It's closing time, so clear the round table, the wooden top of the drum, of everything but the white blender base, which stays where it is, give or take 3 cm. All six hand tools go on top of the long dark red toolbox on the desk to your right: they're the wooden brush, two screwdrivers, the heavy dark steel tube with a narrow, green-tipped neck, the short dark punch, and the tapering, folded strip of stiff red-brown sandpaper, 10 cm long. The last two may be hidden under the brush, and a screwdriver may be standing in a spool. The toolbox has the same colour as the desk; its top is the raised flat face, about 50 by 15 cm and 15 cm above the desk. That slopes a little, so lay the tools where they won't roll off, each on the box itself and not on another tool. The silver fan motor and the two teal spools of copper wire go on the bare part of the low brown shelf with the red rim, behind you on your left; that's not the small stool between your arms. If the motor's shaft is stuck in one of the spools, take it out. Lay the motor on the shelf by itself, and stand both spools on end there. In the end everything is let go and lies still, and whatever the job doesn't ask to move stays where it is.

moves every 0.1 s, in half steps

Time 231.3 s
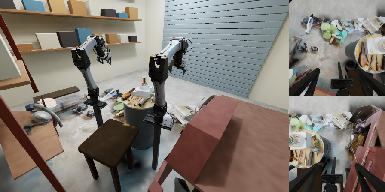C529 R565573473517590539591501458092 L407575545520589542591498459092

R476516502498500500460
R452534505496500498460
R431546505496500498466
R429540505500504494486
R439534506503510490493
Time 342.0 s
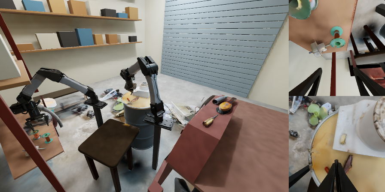C529 R472632507509588547598500481009 L311660410533587463577498564080

R593430456500512500491
R589444454498510498491
R588468450494510498491
R592482446492508495491
R592486446494508498491
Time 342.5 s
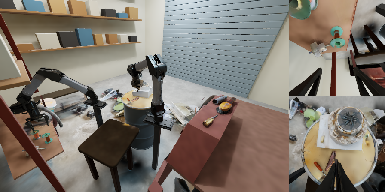C529 R490620499512587547596501472009 L311660410533587463577498564080

R590484448496508498491
R588484448496508500491
R586484450496508500491
R586486448494508500491
R584488448494506500491
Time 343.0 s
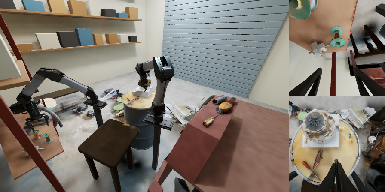C529 R507616492516587546594502465009 L311660410533587463577498564080

R582492448494506500491
R582492446494506500491
R580492445494504500491
R578494445494504500491
R576494445492504499491
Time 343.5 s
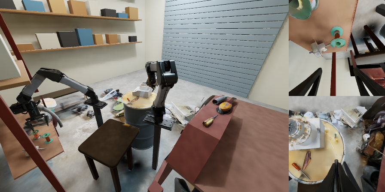C529 R524612485519587545591502458009 L311660410533587463577498564080

R574496445492502499491
R572496447492502501491
R572498445494500502491
R570496447494500502491
R564498448494498502491
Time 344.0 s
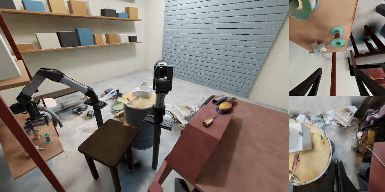C529 R542609476524588542587501450009 L311660410533587463577498564080

R562496450494498504491
R559496452494496504491
R559492454496496504491
R555486456500496504491
R555478458502494504491
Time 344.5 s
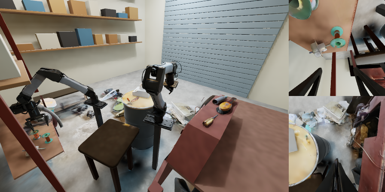C529 R559610466525590535582499443009 L311660410533587463577498564080

R553472460506494502491
R551468459506494500491
R547472455506494500491
R545472455506494502491
R544474451504494502491
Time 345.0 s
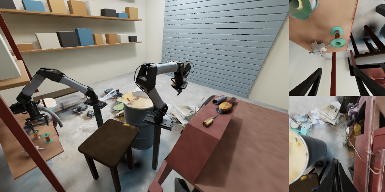C529 R572606454528590534578499438009 L311660410533587463577498564080

R540476449504494502491
R534478446504494502491
R528478442506494502491
R526478442506494502491
R524476442506494502491
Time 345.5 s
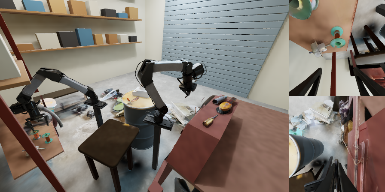C529 R582603438530591531574499433009 L311660410533587463577498564080

R518476441506494502492
R512476439508494503492
R508478438508494503491
R502478436508494503492
R498476438508494503492
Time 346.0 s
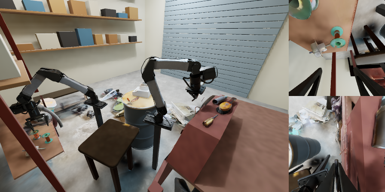C529 R588599421531591528570498429009 L311660410533587463577498564080

R494476437508496501492
R488478439510496501492
R484478439510496503492
R484478439510496503492
R484480441510498501492
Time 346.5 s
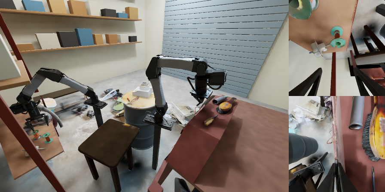C529 R588596402532591525566498425009 L311660410533587463577498564080

R482482441510498501492
R480484442512498501492
R484488445512498501492
R485494453512498501492
R486498465512498499492
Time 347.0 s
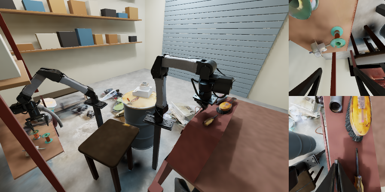C529 R586596385531592523563498422009 L311660410533587463577498564080

R490498477512498499492
R493494491512498497492
R496500500512498497492
R495506508512498497492
R495512508514500499492
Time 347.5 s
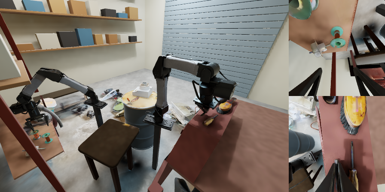C529 R585597380532592522563497423009 L311660410533587463577498564080

R497516510514500499492
R499520508514502499492
R499522508514502499492
R502522506512502497492
R504518506512502497492
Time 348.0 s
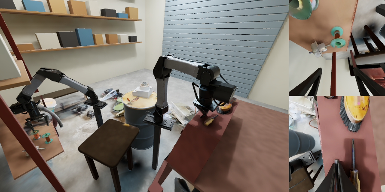C529 R584599379531592523563499422009 L311660410533587463577498564080

R503514510512500497492
R503510512512500497492
R503508512512500497492
R503508512512502497492
R503510512512502499492
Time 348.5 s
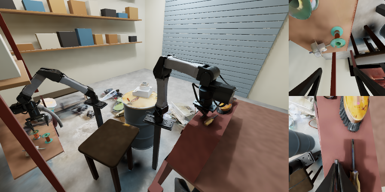C529 R584599379532591525563499422009 L311660410533587463577498564080

R501508512510502499492
R499508510508500501492
R496508506
R496508504
R496506504
R496506504
R496504502
R498502500
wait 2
R498502500502500504514
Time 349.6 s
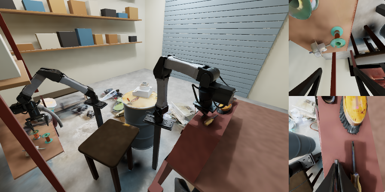C529 R585600379534590527563500422009 L311660410533587463577498564080

R498502500502500504513
R498502500502500504511
R496496502
R496496502
R496496502
R497468518
R497438536
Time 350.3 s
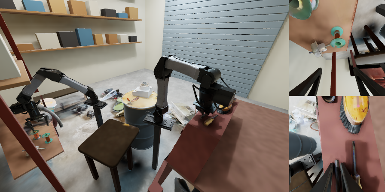C529 R585599380532590529563502422021 L311660410533587463577498564080

R502438562498498502500
R502450584
R496468590500502500500
R494480590
R496492588502508500500
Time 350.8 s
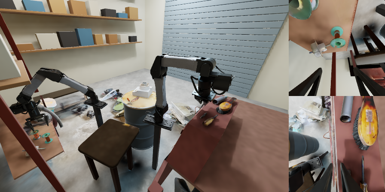C529 R586593396530590531568503427021 L311660410533587463577498564080

R502498584500508498500
R509498579498508494500
R513498575497510490500
R517498571495510488500
R515500571495510488500
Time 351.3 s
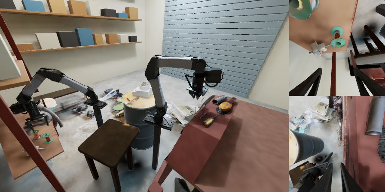C529 R584596415524591533571507430021 L311660410533587463577498564080

R515502571497512486500
R515504567497512486500
R511504569499512484500
R509502571499514484500
R507502569499514482500
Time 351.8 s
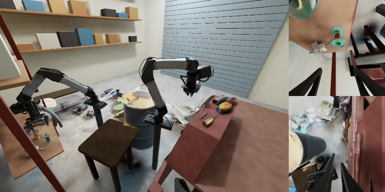C529 R580600432522592532573507432021 L311660410533587463577498564080

R503500568501514482540
R501500568503514480540
R499500566503514480521
R495498566505516480500
R491496568507516480500
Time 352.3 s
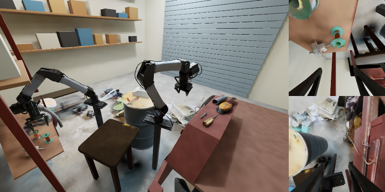C529 R573605446521593530575505434060 L311660410533587463577498564080

R489496565510516479500
R483496565512516479500
R481496565512518479500
R482494563513518481500
R478494563515518481500
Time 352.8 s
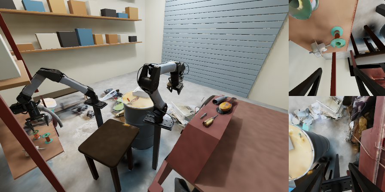C529 R561609458521593529578502437060 L311660410533587463577498564080

R472494560517518481500
R468494560517518483500
R464492558519518483500
R462492555521520485500
R460498553521518487500
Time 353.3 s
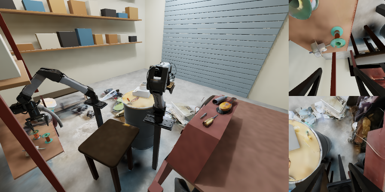C529 R549612466523593529579499439060 L311660410533587463577498564080

R456500553519518489500
R452502553519518489500
R450500555521518489500
R448500555523518492500
R446500554525518492500
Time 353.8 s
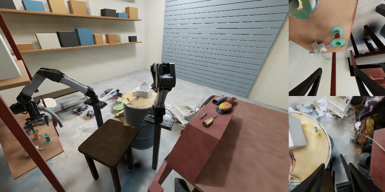C529 R533617472526593528580496441060 L311660410533587463577498564080

R446500554524518494500
R442498558524516494500
R438496562526516496500
R435488568528514498500
R429482573530514500500
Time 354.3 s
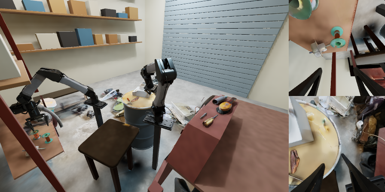C529 R519623476529592526580492441060 L311660410533587463577498564080

R427482573530512500500
R425486569530512500500
R425490567528510502500
R421490567528510502500
R421490567528508504500
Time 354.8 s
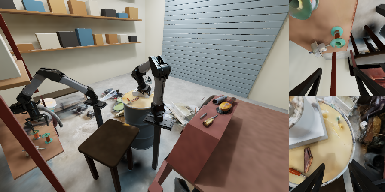C529 R506626482530591528581492441060 L311660410533587463577498564080

R417490566526508504500
R419490567526508504500
R423490563524508504500
R444488550522508502500
R453486545522508504500
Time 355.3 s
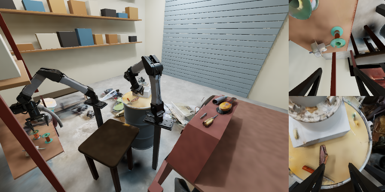C529 R490630490529590531581494442060 L311660410533587463577498564080

R459484543522506502500
R459484543520506501500
R461486539520504501500
R467484536518504501500
R474484532518504501500
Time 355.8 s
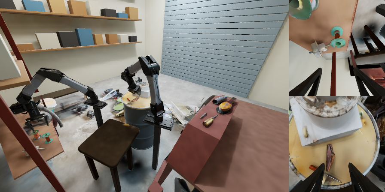C529 R485631492529590533581495442060 L311660410533587463577498564080

R474482532518506501500
R476482532518506501500
R474482532516504501500
R478484529516504499500
R484482525516504499500
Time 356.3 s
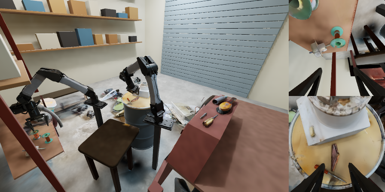C529 R481631495528590534581497442060 L311660410533587463577498564080

R490482521514504499500
R494480522514504499500
R494480522514504499500
R495480520514504499500
R497482520514504499500
R497484518512504499500
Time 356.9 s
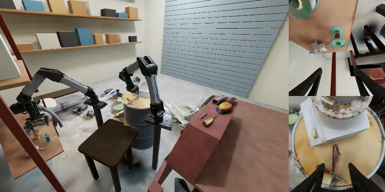C529 R480630496529589536581498441060 L311660410533587463577498564080

R497488512510504501500
R495492510506502500500
R496498506
R496500504
hold
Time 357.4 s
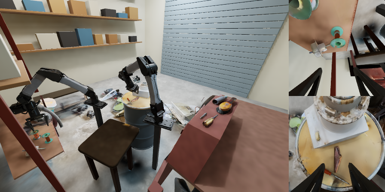C529 R480629497530587539580500440060 L310660410533587463577498564080

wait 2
R502532502
R508560503
R510564499
R516576497
R514578503
